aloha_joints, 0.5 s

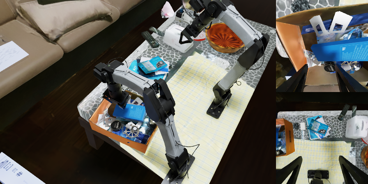R joints -12 76 97 -83 -7 -11, 274 -265 312, 48 3 -88, 2 -100 -2, 92. L joints -9 116 105 -78 5 79, 386 155 133, 1 -9 -100, -100 -4 0, 68. Camera -95 683 1060, 37 -53 -76, -82 -57 0
[-0.157, 2.021, 1.835, -1.359, 0.089, 1.371, 0.74, -0.208, 1.327, 1.696, -1.452, -0.123, -0.188, 1.00]

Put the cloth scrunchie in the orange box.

[-0.490, 2.432, 2.502, -1.462, -0.138, 0.926, 0.93, -0.208, 1.327, 1.696, -1.452, -0.123, -0.188, 1.00]
